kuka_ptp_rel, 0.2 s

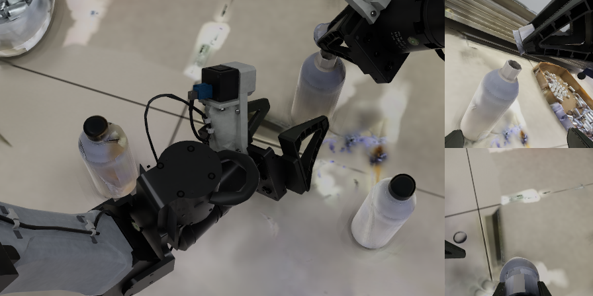R joints 17 96 81 -40 -23 -33, 392 -120 191, 38 53 -76, 83 -55 3, 26. L joints -54 109 43 58 -11 -32, 317 -74 140, 73 -67 -14, -53 -68 51, 85. Camera -4 -2 751, 42 1 -91, 1 -100 0

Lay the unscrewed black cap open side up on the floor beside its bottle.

R: PTP_REL {A1 -1.44, A2 -3.65, A3 -8.07, A4 11.10, A5 -4.50, A6 4.03}
R: GRIP(0.0)
L: PTP_REL {A1 0.90, A2 -2.33, A3 0.20, A4 -2.23, A5 3.44, A6 -7.55}
L: GRIP(85.8)
